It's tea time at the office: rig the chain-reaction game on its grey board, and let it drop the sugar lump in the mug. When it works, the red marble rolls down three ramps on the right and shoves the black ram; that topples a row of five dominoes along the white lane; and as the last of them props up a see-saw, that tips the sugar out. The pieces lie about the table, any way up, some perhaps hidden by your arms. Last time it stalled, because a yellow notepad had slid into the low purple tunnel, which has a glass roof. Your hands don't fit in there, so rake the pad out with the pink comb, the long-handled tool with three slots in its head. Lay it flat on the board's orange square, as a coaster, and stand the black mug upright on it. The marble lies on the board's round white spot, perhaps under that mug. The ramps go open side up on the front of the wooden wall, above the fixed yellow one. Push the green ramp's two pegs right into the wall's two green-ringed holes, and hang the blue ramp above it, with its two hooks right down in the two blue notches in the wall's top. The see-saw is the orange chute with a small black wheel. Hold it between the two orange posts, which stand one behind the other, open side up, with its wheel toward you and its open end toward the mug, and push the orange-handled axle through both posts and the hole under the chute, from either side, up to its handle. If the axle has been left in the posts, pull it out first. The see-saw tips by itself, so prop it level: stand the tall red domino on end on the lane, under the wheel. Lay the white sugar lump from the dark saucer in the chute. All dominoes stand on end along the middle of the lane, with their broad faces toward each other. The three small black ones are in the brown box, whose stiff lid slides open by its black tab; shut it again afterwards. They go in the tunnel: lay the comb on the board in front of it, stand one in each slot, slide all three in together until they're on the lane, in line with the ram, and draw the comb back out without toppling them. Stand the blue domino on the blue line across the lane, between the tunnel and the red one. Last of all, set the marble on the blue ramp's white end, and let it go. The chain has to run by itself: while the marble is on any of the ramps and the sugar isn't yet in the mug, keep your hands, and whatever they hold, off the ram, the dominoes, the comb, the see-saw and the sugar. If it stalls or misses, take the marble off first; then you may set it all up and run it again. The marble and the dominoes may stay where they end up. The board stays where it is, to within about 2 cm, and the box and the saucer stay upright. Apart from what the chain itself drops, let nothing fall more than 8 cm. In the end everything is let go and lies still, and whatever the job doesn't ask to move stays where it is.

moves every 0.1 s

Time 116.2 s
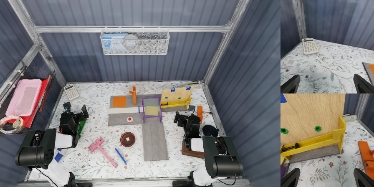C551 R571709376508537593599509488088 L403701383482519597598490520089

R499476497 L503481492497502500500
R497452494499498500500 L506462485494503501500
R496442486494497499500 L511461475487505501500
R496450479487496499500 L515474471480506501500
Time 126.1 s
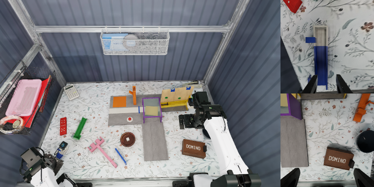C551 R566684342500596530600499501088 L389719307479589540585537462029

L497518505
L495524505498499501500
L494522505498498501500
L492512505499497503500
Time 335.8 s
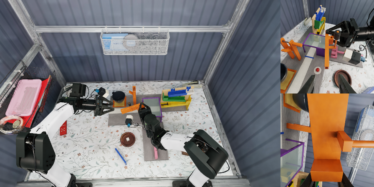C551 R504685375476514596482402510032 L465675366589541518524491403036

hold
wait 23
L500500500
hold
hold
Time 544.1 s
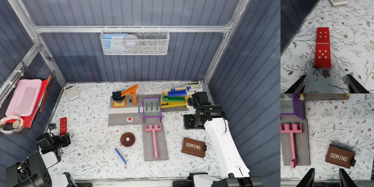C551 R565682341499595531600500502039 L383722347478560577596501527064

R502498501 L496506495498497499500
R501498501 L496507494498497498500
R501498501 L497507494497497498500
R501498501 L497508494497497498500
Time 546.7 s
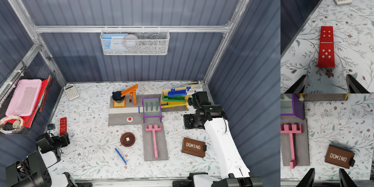C551 R565682342500595531600500502039 L381724346475562574595500531064

L500520503487482494500
L494513511488478496500
L486504515493481499500
L484500514497485501500
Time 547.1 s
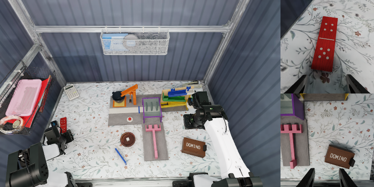C551 R565682342500595531600500502039 L383728350470571564591500542064

L485500510499489501500
L489500509499493501500
L493498509500496501500
L495499509501497502500
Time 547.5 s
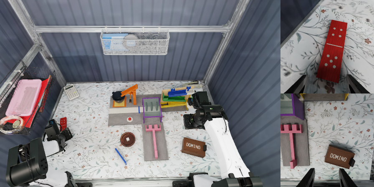C551 R565682342500595531600500502039 L379729352465572560586501550064

L497503507500498501500
L497505507
L496504509500499501500
L496501509
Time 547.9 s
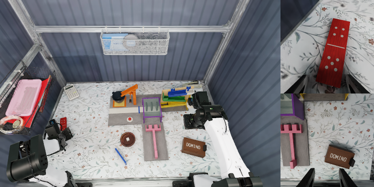C551 R565682342500595531600500502039 L378731353464572559586501551064

L498501506
L500501503
hold
hold
hold
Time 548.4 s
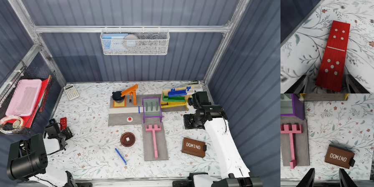C551 R565682342500595531600500502039 L377731354464572559586501551064

hold
hold
hold
hold
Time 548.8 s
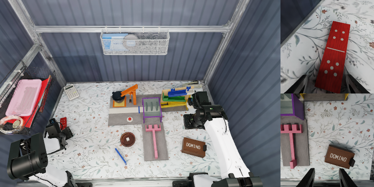C551 R565682342500595531600500502039 L377731354463572559586502552064

hold
L501500499500500500460
L500500499500500500460
L501501499499501500460
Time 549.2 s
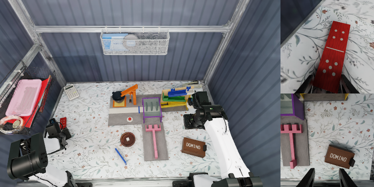C551 R565682342500595531600500502039 L377731354463572559585502552043

L501501499499501500460
L501500499500501500460
L501501499499501500460
R486495504500502506500
R473489508501503511500
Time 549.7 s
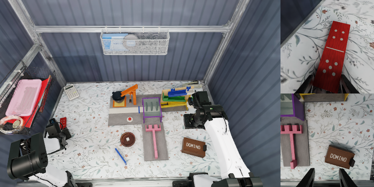C551 R564681343499594533600501502039 L377731354463572559585502552043

R461486511502505515500
R466493507500504513500
R465494508499504514500 L502488502501501499490
R463492511500504515500 L503476505502502498490
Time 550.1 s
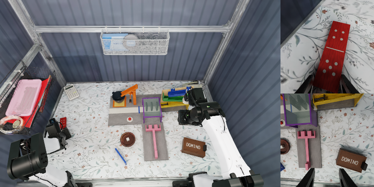C551 R555676346489593536599512499039 L377731354463572558585502552043

R456487515502504516500 L504465507503502498490
R462490513501503514500 L504464508504502499490
R461489512501504514505 L510473511505504498490
R460489513501504515505 L518486511504505497490
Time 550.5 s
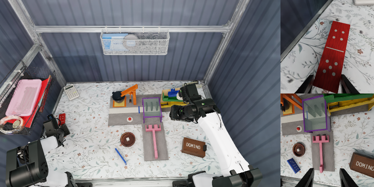C551 R544672349478589540597524498042 L379723356465572560587500550043

R454486514501503516500 L524491513504506496490
R461489512501503514500 L519489513505505497490
R461488513501503514500 L519485517508505497490
R459488512501503515500 L520481520510505498490
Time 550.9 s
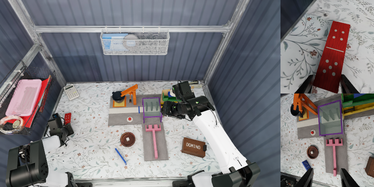C551 R533667353468585543593536498044 L386723358471573562590498544043

R453485514501503517500 L525479524512507497490
R462489511501502514500 L518479522512505498490
R462488512500503514500 L521477523513506497490
R460487512501503514500 L528477525513507496490
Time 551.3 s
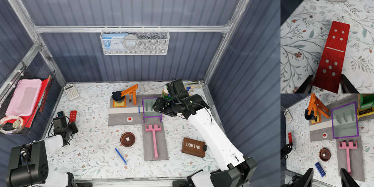C551 R522663355459579545588548497044 L394722362478571566592493538043

R453484514501502516500 L537476527514510495490
R463489511501502513500 L527478523512507496490
R465489513501503512500 L527477522512507495490
R464487515503504512500 L530477522512508495490
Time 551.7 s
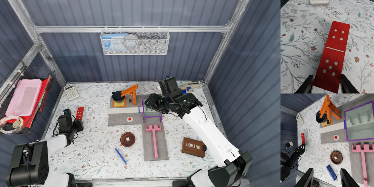C551 R512659358451573547582557496044 L404720366487568572595488529043

R458485518504504513500 L540476524513510493490
R467489515503503510500 L530479520511508494490
R474505512500502506500 L530478519511508494490
R478519508497502502500 L533477518511508493490
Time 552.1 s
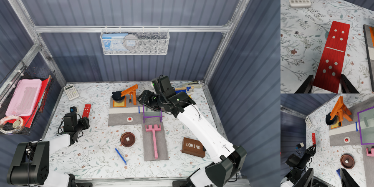C551 R503656361445567550576564497044 L414718370497565576596482519043

R476531505494500499500 L542475520512511492490
R481531503494500498500 L533478517511508493490
R488525503495500498500 L532476516511508492490
R494515503 L535474515511509492490
